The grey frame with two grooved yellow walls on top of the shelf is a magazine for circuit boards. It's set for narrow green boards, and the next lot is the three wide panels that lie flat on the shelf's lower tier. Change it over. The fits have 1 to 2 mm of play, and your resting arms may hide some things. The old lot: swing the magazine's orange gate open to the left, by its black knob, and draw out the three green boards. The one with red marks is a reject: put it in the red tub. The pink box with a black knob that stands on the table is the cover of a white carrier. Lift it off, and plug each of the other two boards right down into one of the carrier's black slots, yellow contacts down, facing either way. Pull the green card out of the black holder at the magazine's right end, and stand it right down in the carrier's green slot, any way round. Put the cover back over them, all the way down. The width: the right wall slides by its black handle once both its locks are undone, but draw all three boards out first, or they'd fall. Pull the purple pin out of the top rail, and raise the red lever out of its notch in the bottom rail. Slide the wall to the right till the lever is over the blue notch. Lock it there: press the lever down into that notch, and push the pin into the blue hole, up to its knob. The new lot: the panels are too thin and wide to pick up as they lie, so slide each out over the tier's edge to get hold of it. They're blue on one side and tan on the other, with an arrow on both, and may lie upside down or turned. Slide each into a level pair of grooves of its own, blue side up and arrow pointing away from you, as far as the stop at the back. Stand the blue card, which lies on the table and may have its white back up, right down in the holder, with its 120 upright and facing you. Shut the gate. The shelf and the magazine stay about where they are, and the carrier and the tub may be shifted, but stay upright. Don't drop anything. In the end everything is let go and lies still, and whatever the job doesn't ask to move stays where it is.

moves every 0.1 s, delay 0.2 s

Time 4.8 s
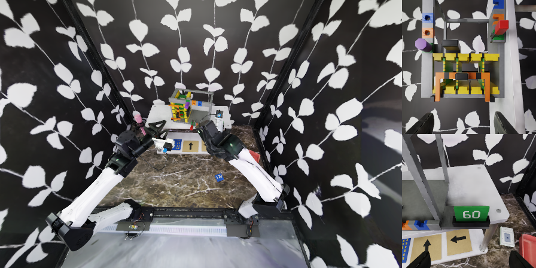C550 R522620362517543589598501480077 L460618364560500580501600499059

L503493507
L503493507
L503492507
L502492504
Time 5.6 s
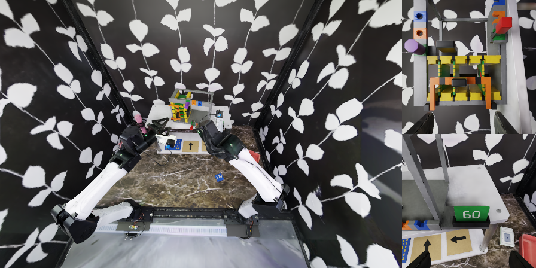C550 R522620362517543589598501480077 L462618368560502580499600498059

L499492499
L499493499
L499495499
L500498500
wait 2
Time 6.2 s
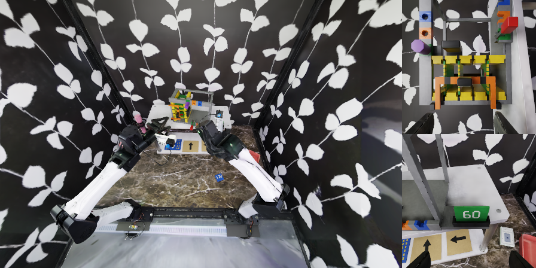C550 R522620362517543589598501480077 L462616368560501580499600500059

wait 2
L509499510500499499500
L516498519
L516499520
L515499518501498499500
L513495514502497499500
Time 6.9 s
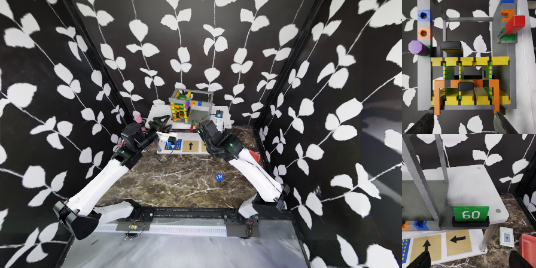C550 R522620362518543589598500480077 L465616372560501580499600499059

L513491514503498498500
L511492513502498498500
L508496510
L507496508
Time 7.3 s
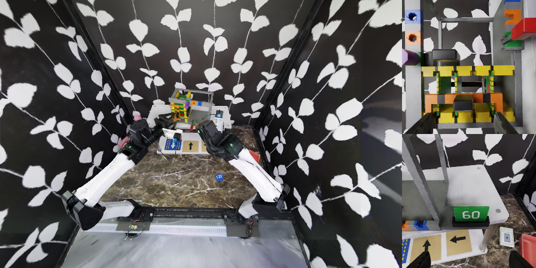C550 R522620362518543589598500480077 L469616377559502581499600499059

L507496507
L507496507
L508498507
L508498507
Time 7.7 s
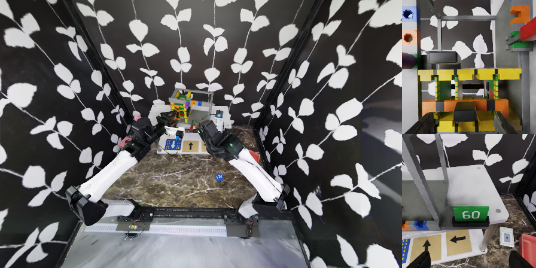C550 R522620362518543589598500480077 L471615380558502581499600499059

L506498506
L505497504501499499495
L504497501501499499495
L503497500501500499495
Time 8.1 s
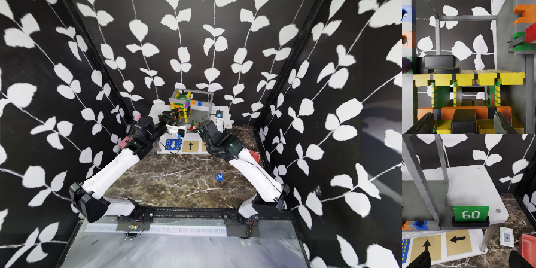C550 R522620362518543589598500480077 L472616382558502581499600499058

L503498500501500499495
L503499501501500499495
L502499501501500499495
L502500501501500499495
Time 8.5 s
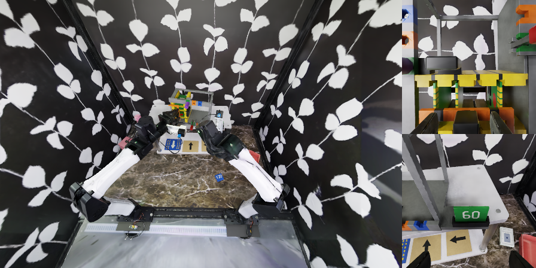C550 R522620362518543589598500480077 L473615382558501581499600499050

L501500500500500499495
L501501500500500500495
L500503500499500500495
L500503500499500500495
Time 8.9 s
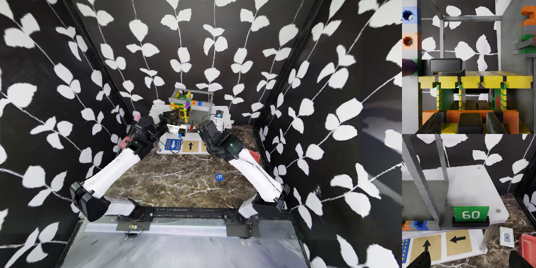C550 R522620362518543589598500480077 L473614382558499581500600501043

L500503500499500500495
L500503500499500500495
L500503500499500500495
L500503500
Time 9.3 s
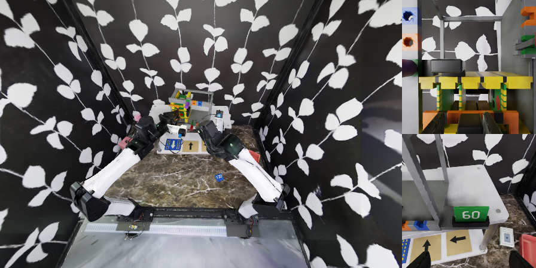C550 R522620362518543589598500480077 L473614382558499581500600501036

L500502500
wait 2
R503503510
R506507520
R506511528500498500500
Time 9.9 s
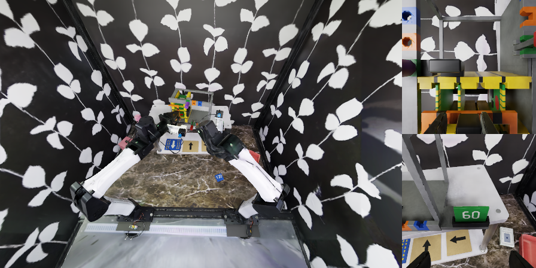C550 R522619362518543589598501480077 L473614382558500581500600500033

R501515528499495500500
R495510520499493501500
R493505517500493502500
R492504515500493502500
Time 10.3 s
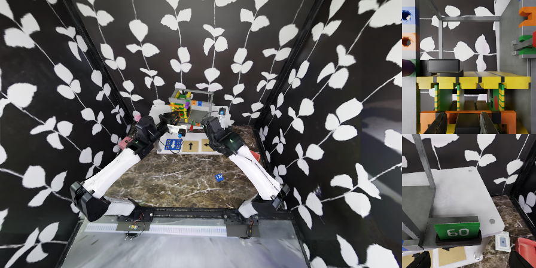C550 R528623370522543588597499476077 L473615382558500581500600500033

R494507515500494501500
R493510514499495500500
R491509511499495500500
R491508509499495501500
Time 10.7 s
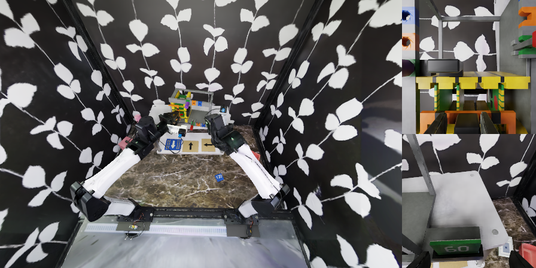C550 R529623374520542588597500478077 L473615382558500581500600500033

R493508509499495501500
R494509510499496501500
R494510511499496500500
R492509509499496500500
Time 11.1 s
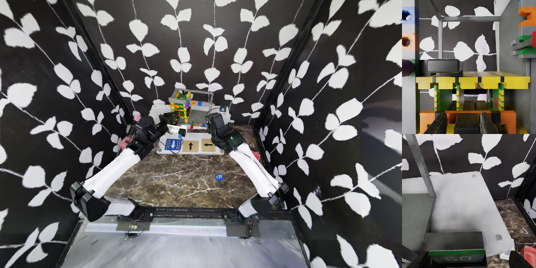C550 R529624377519542589598500479077 L473615382558500581500600500033

R492508506499496500500
R492507504499496501500
R493506502499496501500
R493506502499496501500
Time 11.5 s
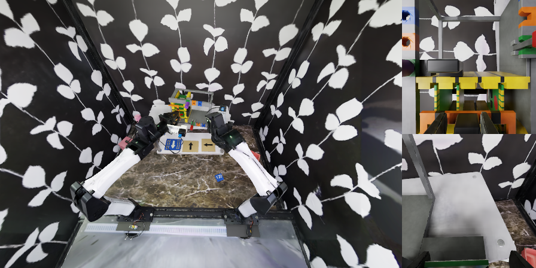C550 R529625378519542589598500479077 L473615382558500581500600500033

R493506502499496501500
R495504501499497501500
R497501501
hold
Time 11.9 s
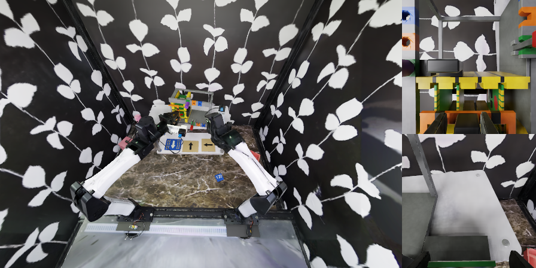C550 R528626379517543589598500481077 L473615382558500581500600500033

hold
hold
hold
R501499499500500500460 L500500500500500500495
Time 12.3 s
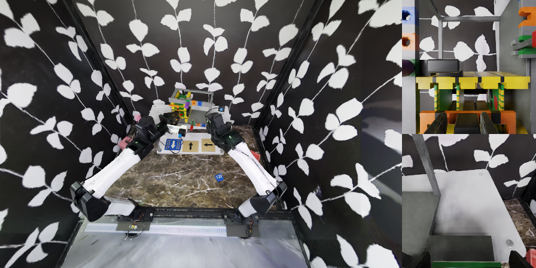C550 R527627379516543589598500482077 L473615382558500581500600500033

R501499499500500500460 L500500500500500500495
R501499499500500500460 L500500500500500500495
R501499499500500500460 L500499500500500500495
R501499499500501500460 L500499500500500500495
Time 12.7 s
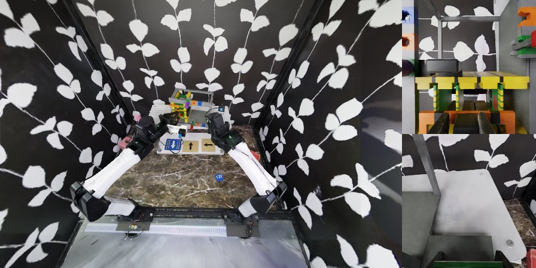C550 R527627379516543589598501482049 L473615382558500581500600500028

R501499499500500500460 L500498500501500500495
L500497500501500500495
L500496500501500499495
L500496500501500499495
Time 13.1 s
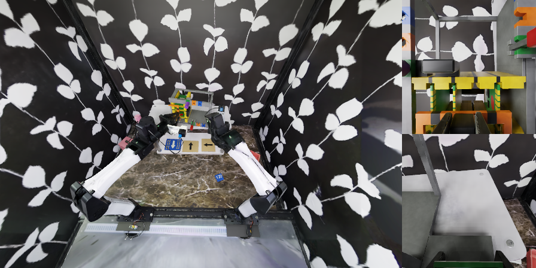C550 R527627379516543589598501482049 L473616382558501581499600499022

L500496500501500499495
L500497500501500499509
L500496500
L500497500
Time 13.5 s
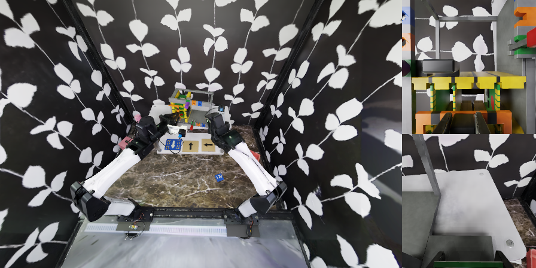C550 R527627379516543589598501482049 L473616382558501581499600499022

L500497500
L500496500
L500496500
R500495499 L500497500
R501491499 L500497500
R501487500 L495497496501502500500
R500486500 L491497492501505500500
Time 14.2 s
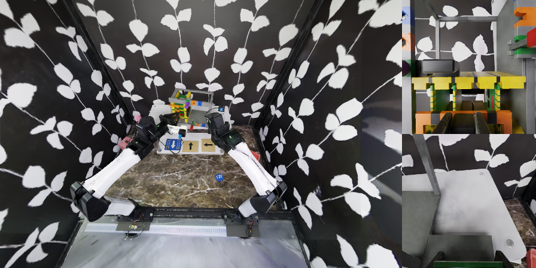C550 R527626379515544589599501483049 L473616382558501581499600499022

R500486497 L486497488501507500500
R498488496499501498490 L483498485501509500500
R496489492498501497490 L480498484501508500500
R496488489497502497490 L478498486501508500500
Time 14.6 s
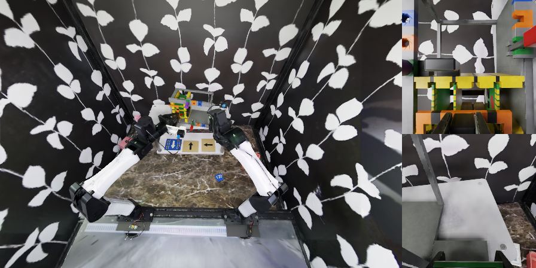C550 R528619378514542590599503483049 L472616381562501578500600499022

R495494491497502497490 L476498490500507501500
R497502495497502497490 L475498493500507501500
R499510499497503497490 L474498496501506501500
R497510502498502498490 L473498498501505501500
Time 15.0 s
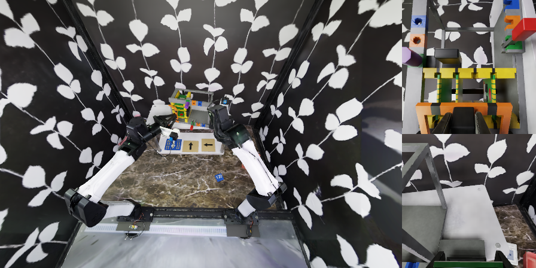C550 R527612375514541590599503484049 L468616378570500571501600499022

R496508503 L472498502501504501500
R495508503 L472498505501504501500
R495508503 L474498508501504501500
R496506503 L478498511501505501500
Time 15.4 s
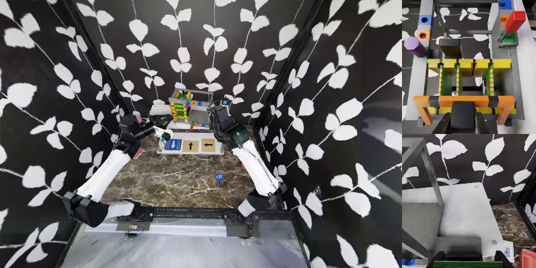C550 R528613374515542589598501483049 L462616377576500564500600499022

R498503502 L483498513501506501500
L483497516501506501500
R500498500 L483498521501504501500
R500498500 L484498522501504501500
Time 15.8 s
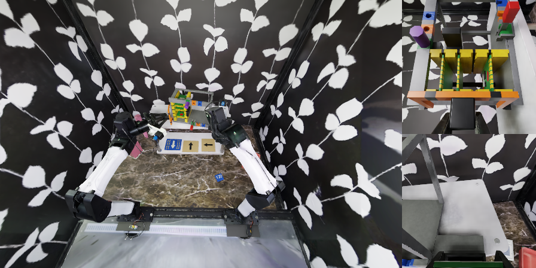C550 R527615375517543588598499482049 L457616379582500557501600499022

R500497500 L489498520501505501500
R500497500 L493498519501506501500
R500497500 L497498511501505501500
R500497500 L499498504501503501500
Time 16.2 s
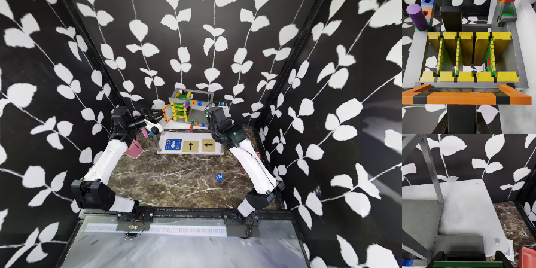C550 R527615375517543589598500482049 L452616387585500553501600499022

R500498500 L500498498
R500498499 L499498499
L499498499
L499498499
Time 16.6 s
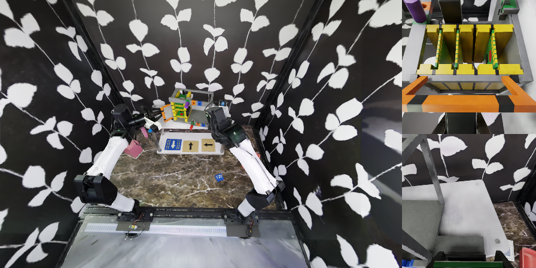C550 R527615375517543589598500482049 L452616389586500552501600500022

L500498498500501501517
L500498498500501501517
L500502499499501501509
L500507500
L501506500497501500500
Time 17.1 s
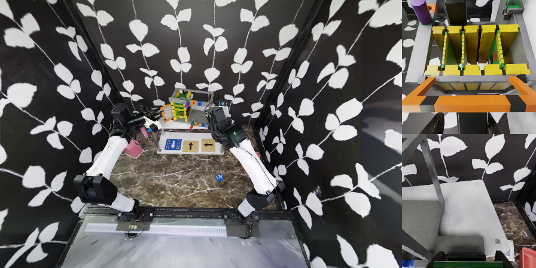C550 R527615375517543589598500482049 L452614389586499551500600502038

L500506500497501500500
L500506501497500500500
L500506501497500500500
L492506497
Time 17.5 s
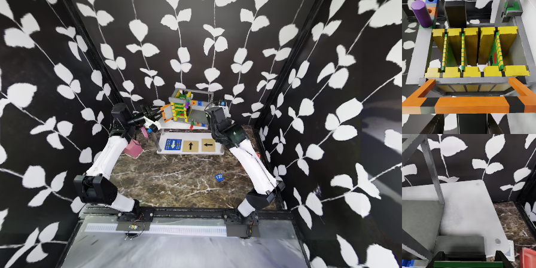C550 R527615375517543589598500482049 L452614388587499550500600502038

L485505493
L481504491
L487503490
L491501488
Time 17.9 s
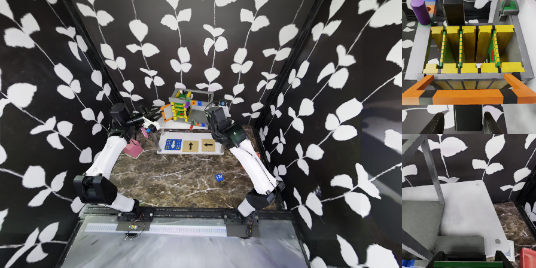C550 R527615375517543589598500482049 L449615388586500550500600501038

L493501488
L490503489
L490503490
L491504490
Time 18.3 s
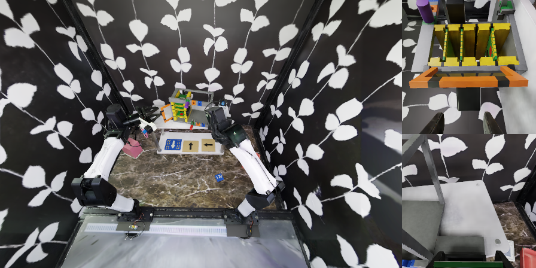C550 R527615375517543589598500482049 L446614386586500550500600501038

L492503490
L493503491
L495503492
L497503494
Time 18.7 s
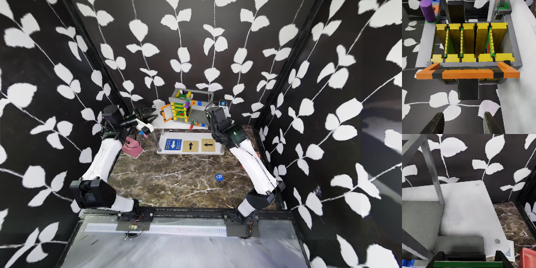C550 R527615375516543589598500482049 L443614385586500550500600501038

L498504495
L498503496
L498503496
L498503496
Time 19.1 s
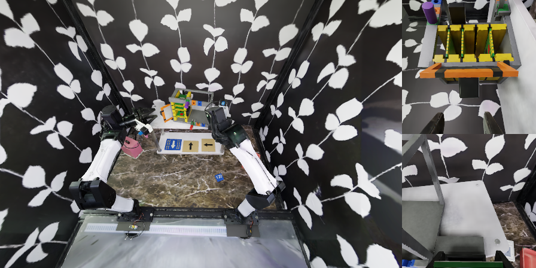C550 R527615375516543589598500482049 L443614384587500550500600501038

L499503497
L499501498
hold
hold
